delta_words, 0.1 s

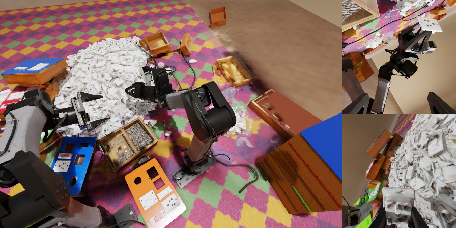R -187 537 500, -92 25 30, 37 80 47, 33. L -247 463 346, 80 30 52, -36 -47 81, 82. Camera 707, 0 82 57, 100 0 0

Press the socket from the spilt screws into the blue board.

R left 13 up 51 near 46 ccw 11 tipleft 12 close 16 L right 0 close 1
